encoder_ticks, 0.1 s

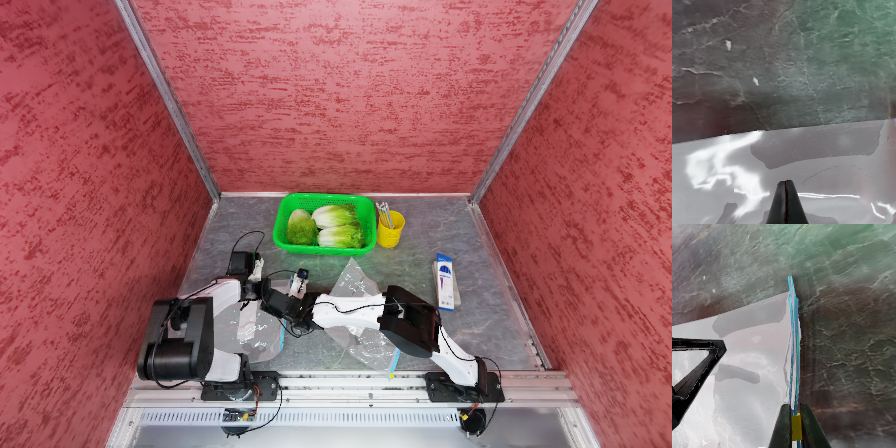R joints 72 132 98 -25 24 76, 231 197 44, 54 31 -78, -5 -92 -40, 8. L joints 3 83 31 -15 7 -3, 282 293 19, 38 -12 -92, 3 -99 14, 0. Camera -120 49 882, 63 0 -78, 0 -100 1
2862,3549,3161,1758,2325,2910,8,2079,2990,2405,1875,2127,2014,0

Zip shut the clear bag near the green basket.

2913,3501,3129,1709,2334,2952,0,2083,2997,2390,1870,2133,2021,0
